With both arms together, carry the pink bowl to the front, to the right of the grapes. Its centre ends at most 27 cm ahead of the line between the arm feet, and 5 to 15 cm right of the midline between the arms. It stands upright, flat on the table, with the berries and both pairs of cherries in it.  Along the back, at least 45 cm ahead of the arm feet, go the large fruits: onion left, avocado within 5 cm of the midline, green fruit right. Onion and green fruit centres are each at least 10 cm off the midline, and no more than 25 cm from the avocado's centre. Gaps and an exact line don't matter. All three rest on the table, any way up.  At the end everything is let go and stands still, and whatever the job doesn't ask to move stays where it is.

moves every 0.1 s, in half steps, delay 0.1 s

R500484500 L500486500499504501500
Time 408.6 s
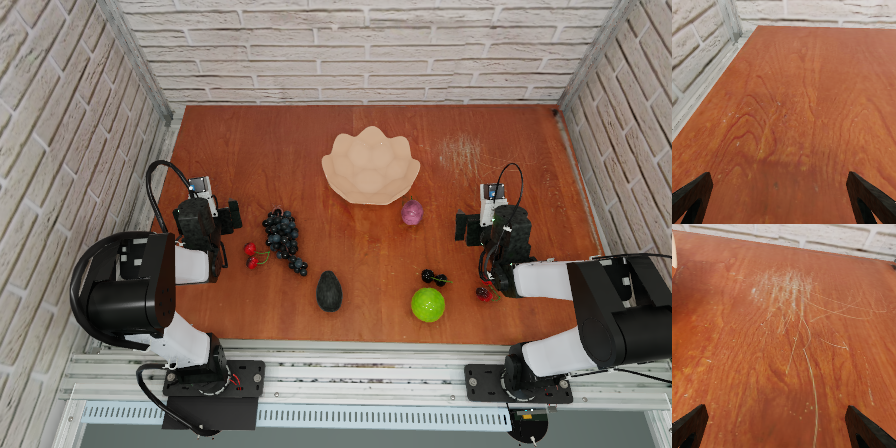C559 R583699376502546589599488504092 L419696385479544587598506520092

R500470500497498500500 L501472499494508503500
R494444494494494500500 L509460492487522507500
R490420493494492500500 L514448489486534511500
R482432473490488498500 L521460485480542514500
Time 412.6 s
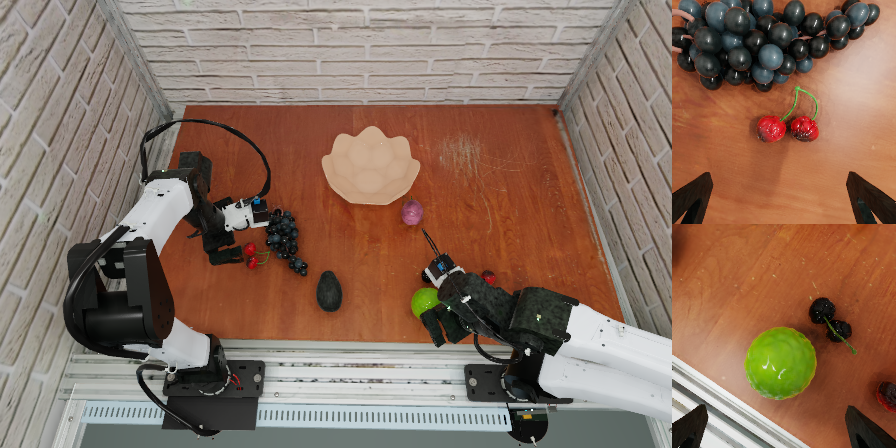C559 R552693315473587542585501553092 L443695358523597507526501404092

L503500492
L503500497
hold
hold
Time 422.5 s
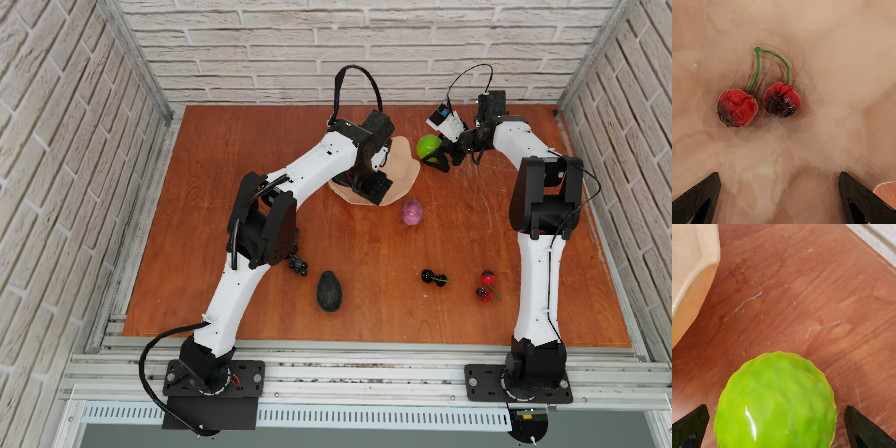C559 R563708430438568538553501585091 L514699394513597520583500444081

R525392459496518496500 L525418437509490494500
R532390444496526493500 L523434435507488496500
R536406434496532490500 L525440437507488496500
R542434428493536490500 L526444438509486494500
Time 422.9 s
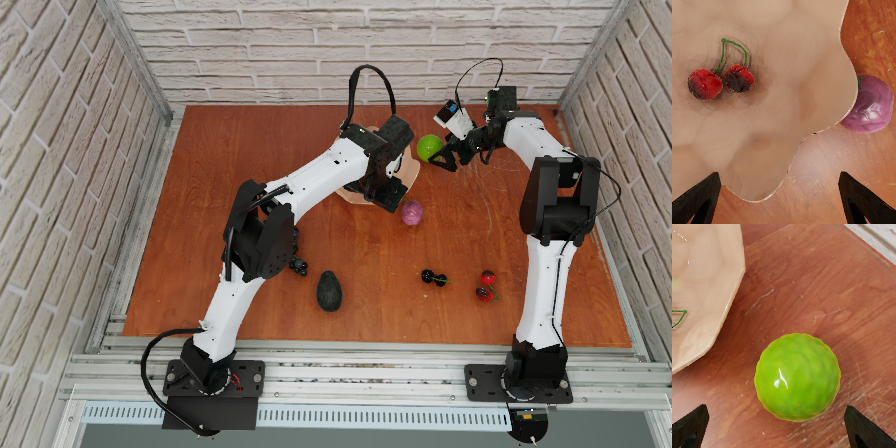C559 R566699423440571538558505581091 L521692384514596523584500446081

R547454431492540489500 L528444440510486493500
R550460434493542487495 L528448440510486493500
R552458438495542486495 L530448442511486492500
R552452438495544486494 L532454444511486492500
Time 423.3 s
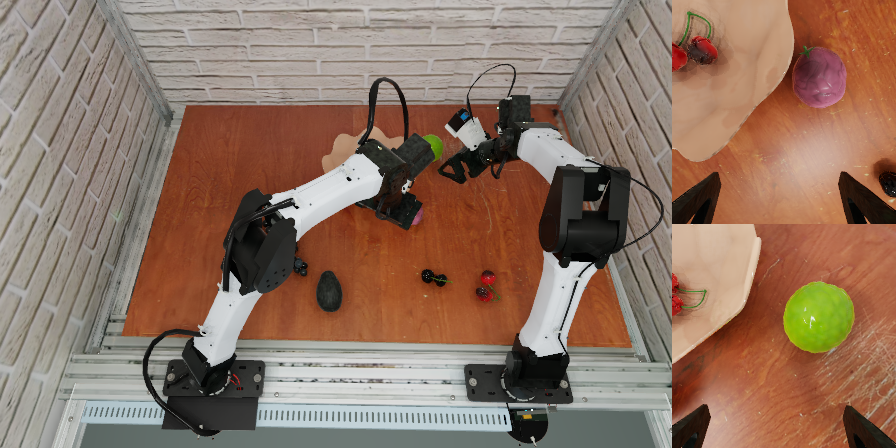C559 R571696408450576540570509571088 L527690372513596524586502449081

R552452438496544484494 L530460445513486490500
R552456433495546486494 L530464445513484490500
R552462430493546484494 L529468447513484490500
R555466430492546486494 L532470449513484490500
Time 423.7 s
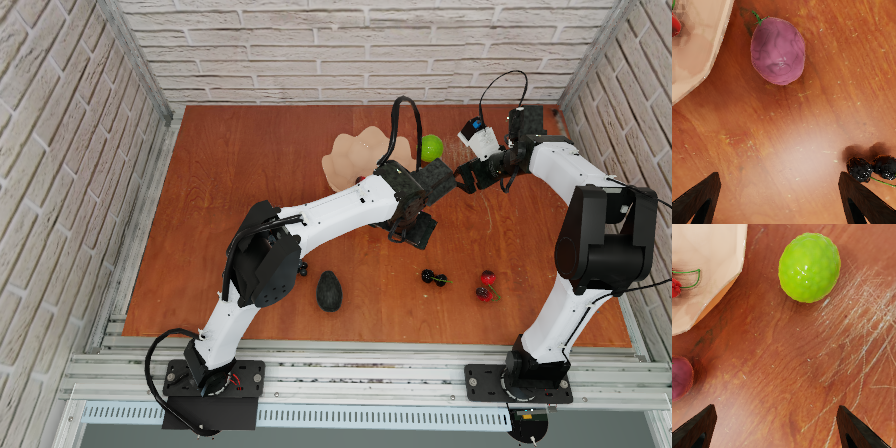C559 R577692396462581544582508556080 L533691361512596527588503452081

R555468427490546484494 L532474449511486489500
R555472421489544486494 L530478451511486489500
R553476417486544486500 L530484451511486489500
R553478414487544487500 L529486452513486490500
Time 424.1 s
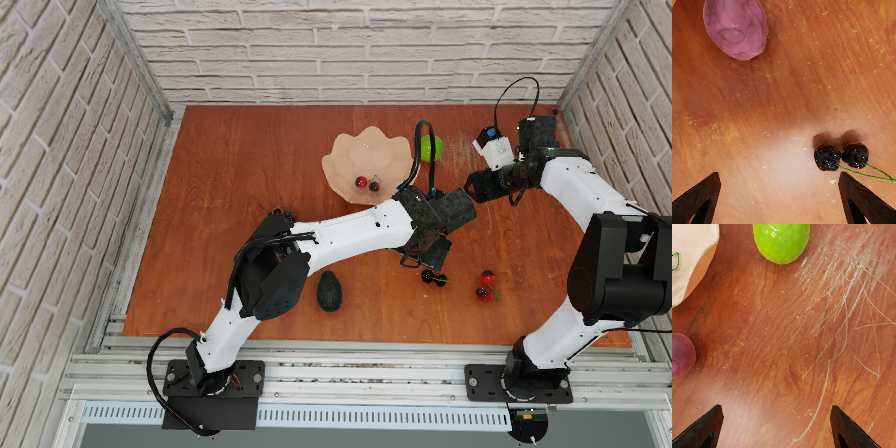C559 R583689385475585546592506540071 L539693351512595530590503456081

R552480416487542487500 L529488455511486492500
R542484434489532489500 L519486473509488492500
R536484442490528490500 L513492482507488493500
R533488448493524490500 L510500485507488496500
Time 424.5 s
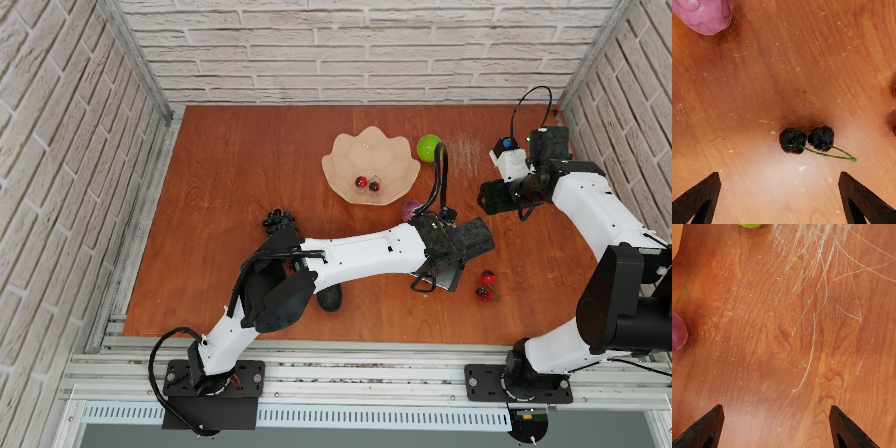C559 R588686374485588544597504524071 L544694342514593533591501458081

R532490444493522490500 L507504485507490499500
R530486451494520491500 L507508485506492500500
R524486465496516493500 L504510487504496501500
R523488469496514493500 L501510493504496501500
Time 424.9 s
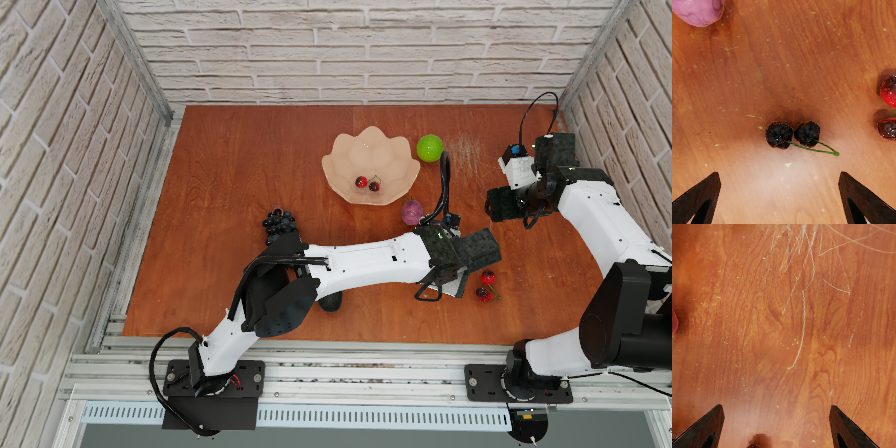C559 R590685368490590542599503517071 L546694338515592535592499462081

R520492469496512493500 L499508499504496501500
R519490468497510491500 L499508496504496504500
R519488468499510493500 L500510494504496504500
R519488468499510493500 L500510492504496504500
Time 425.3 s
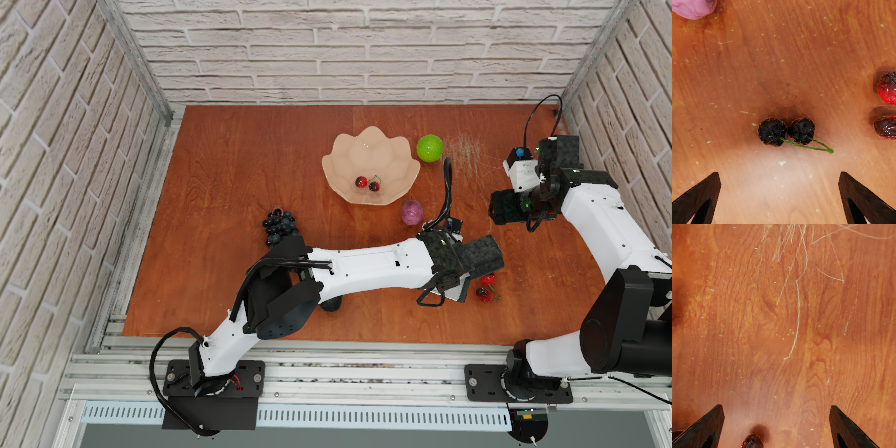C559 R592685365492591541599503514071 L547696337515592536593499463081

R520488469499510493500 L501504493
R517490475499510493500
R514492480499508493500 L499496504
R513492485500506494500 L497496508
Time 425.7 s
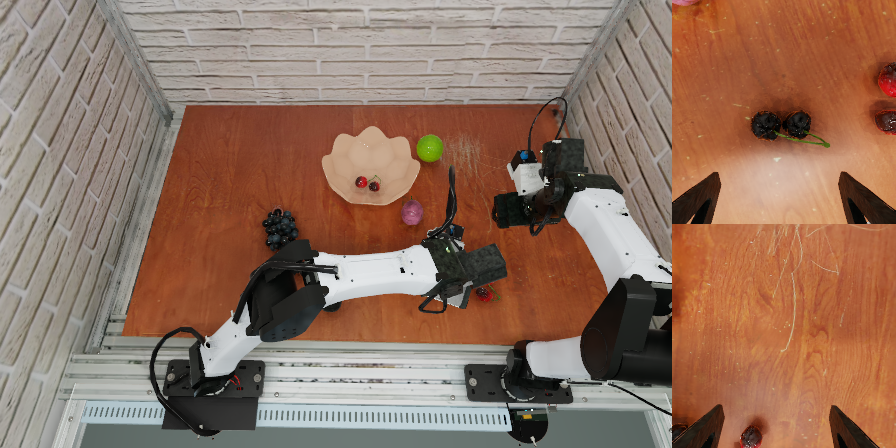C559 R593685363493591541599503512071 L548697335514592536593500463081

R511492486500506494500 L497494508
R511492486500506494500 L497494508
R509492486500506494500 L497494508
R509492489500504494500 L497494506
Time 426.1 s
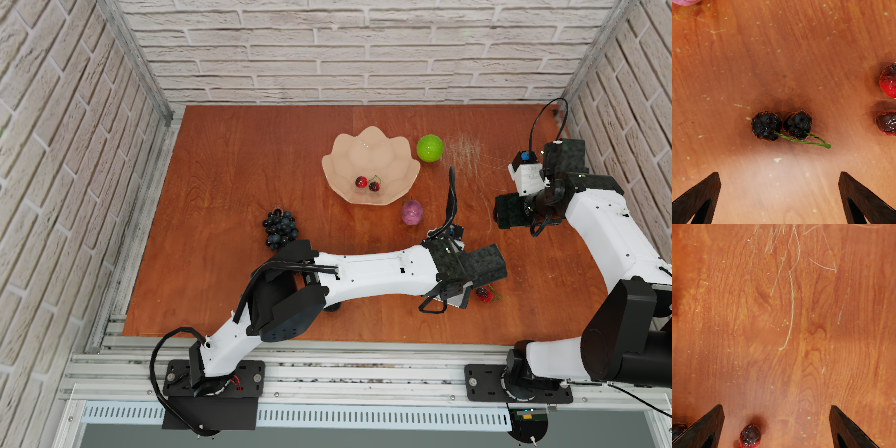C559 R593684362494591541599502511071 L548698335514592537593500464081

R506496492 L499494504
R503500497 L499494504
L499496501
hold
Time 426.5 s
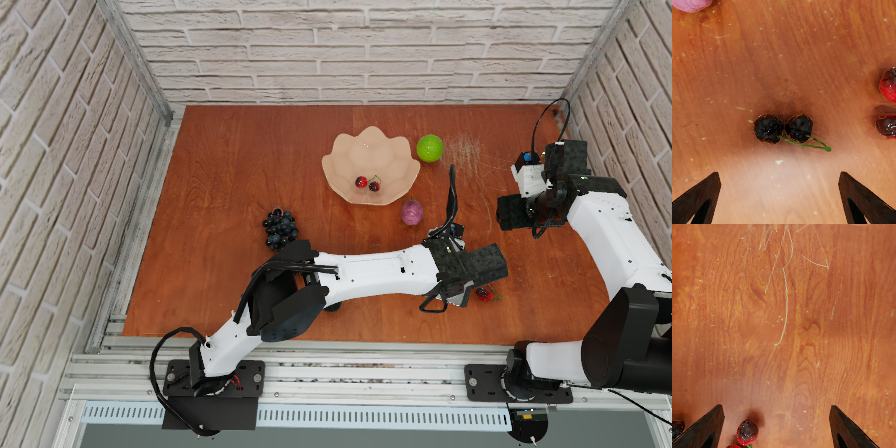C559 R594683361496591541600500509071 L548697336514591538593501464081

hold
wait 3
L504514507
L508526511
L515548521
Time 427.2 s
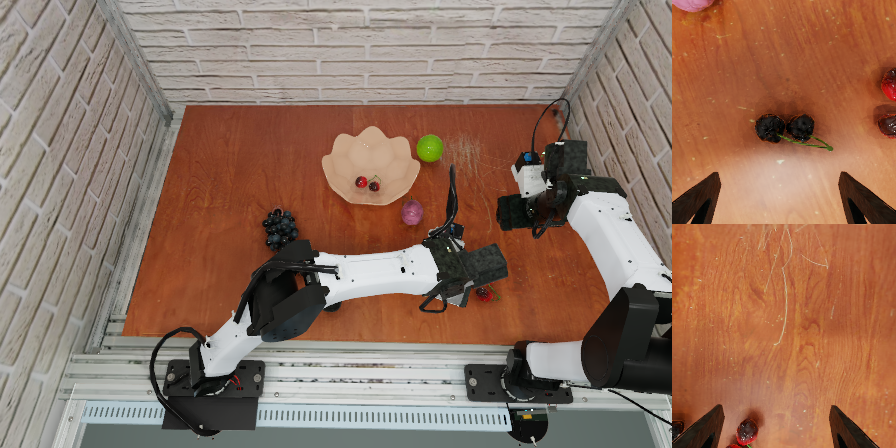C559 R594683361497591541600500509071 L548697336513592538593502464081

L521560527
L521558533
L518552533
L517536526500504494500
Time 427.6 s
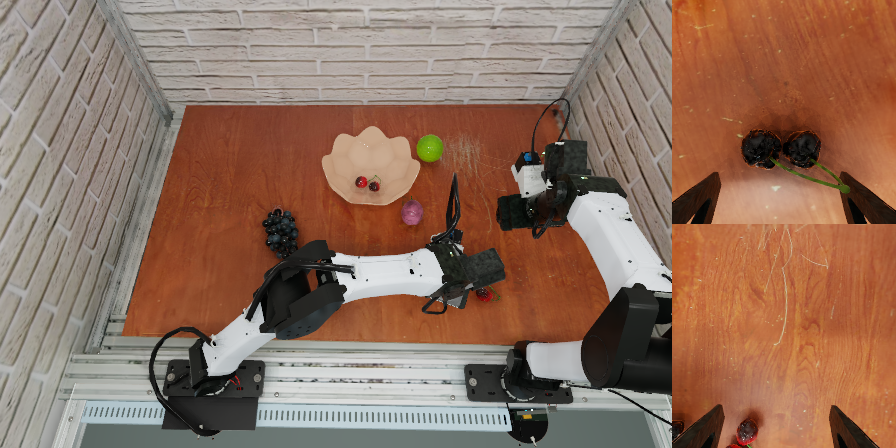C559 R594683361497591541600500509071 L549707338511592538594503465081

L514528520500504494500
L508518511499504496495
L504514507499504499495
L500512503497504500494
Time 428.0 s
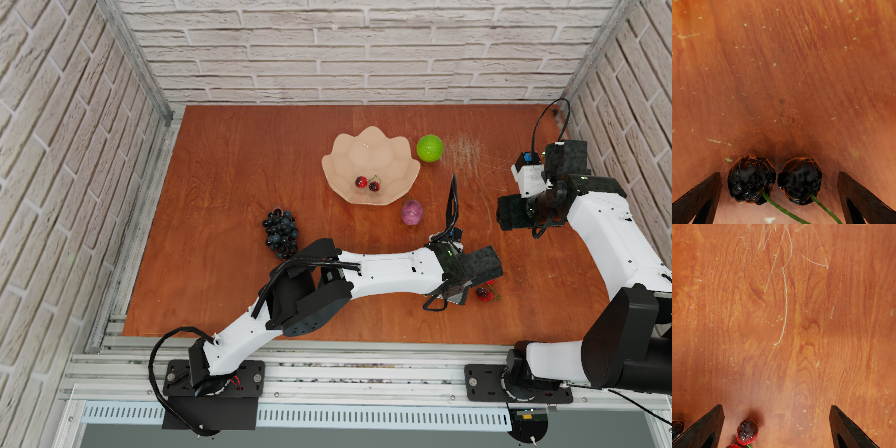C559 R594683361497591541600500509071 L551710341513591539594502465078

L499512501497504500494
L499510501497504500494
L499510501497504500494
L497510500497504500494
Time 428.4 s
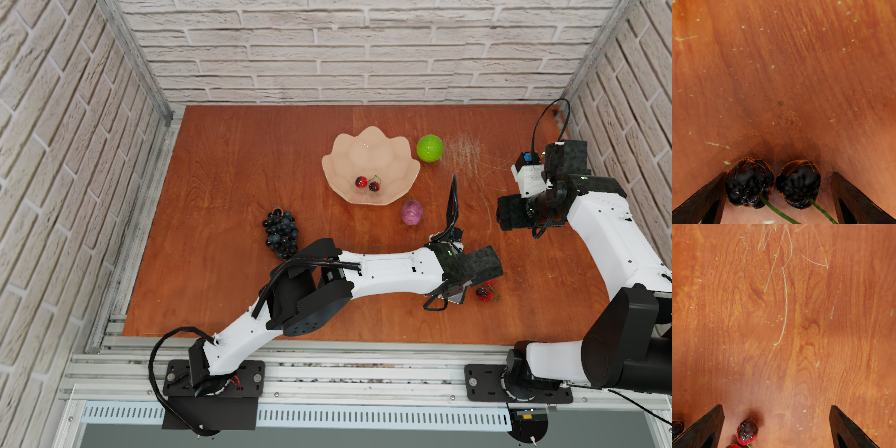C559 R594683361497591541600500509071 L551710341513591539594501465069

L497508500497502500494
L499504499497502500494
L501500499499502499494
L501498499500500500494
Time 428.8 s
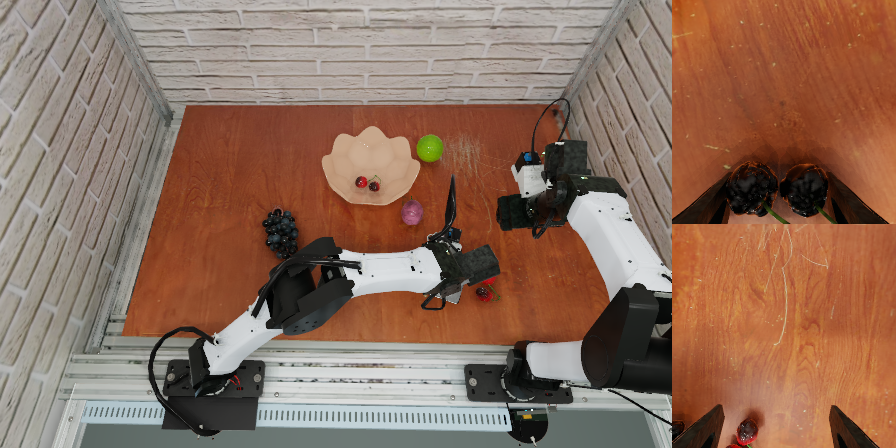C559 R594683361497591541600500509071 L551712342513592538593501464060

L501498499500500500494
L500498500500500500495
L500498500500500500495
R508498500 L501498499500500500507
